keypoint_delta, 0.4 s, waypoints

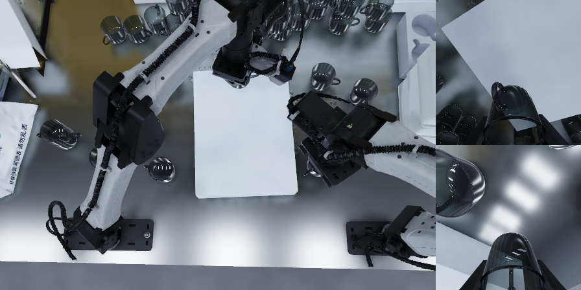R 161 781 163, -2 100 2, 55 3 -84, 52. L -8 735 355, 0 100 1, -39 1 -92, 52. Camera 851, -7 96 25, 100 7 0

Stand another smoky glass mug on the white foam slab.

R504460496510501487498498505 L502516501502500510495501490
